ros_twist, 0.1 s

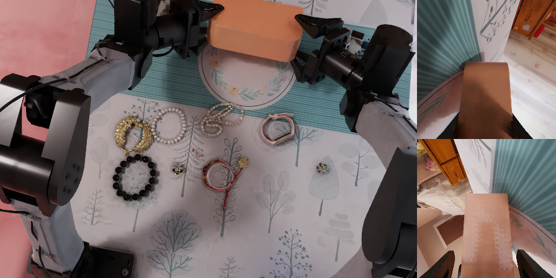R 503 -111 61, 56 74 -37, -56 1 -83, 71. L 510 48 59, 54 -74 -40, 58 -3 82, 47. Camera 173 3 751, 14 3 -99, 18 -98 0

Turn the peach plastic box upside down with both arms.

right_twist: {linear: {x: 0.000, y: 0.000, z: 0.000}, angular: {x: 0.00, y: 0.08, z: 0.00}}
right_gripper: {position: 0.067}
left_twist: {linear: {x: 0.000, y: 0.000, z: 0.000}, angular: {x: 0.00, y: 0.00, z: 0.00}}
left_gripper: {position: 0.040}
